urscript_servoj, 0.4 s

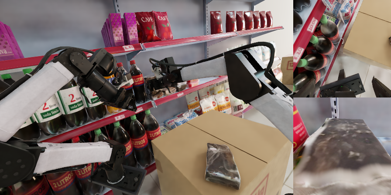R joints 52 134 125 -8 3 0, 433 237 665, 62 73 -29, 76 -65 0, 91. L joints -16 36 66 -85 1 2, 121 263 659, 55 -18 -82, -31 -95 0, 92. Camera -252 -8 827, 87 40 -30, 36 -92 -18
servoj([0.9046, 2.3435, 2.1796, -0.1313, 0.0445, 0.0032]) # right
rq_move(3) # right
servoj([-0.2800, 0.6278, 1.1557, -1.4918, 0.0214, 0.0298]) # left
rq_move(1) # left

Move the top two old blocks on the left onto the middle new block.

servoj([0.9040, 2.3433, 2.1777, -0.1298, 0.0471, 0.0034]) # right
rq_move(112) # right
rq_move(0) # left
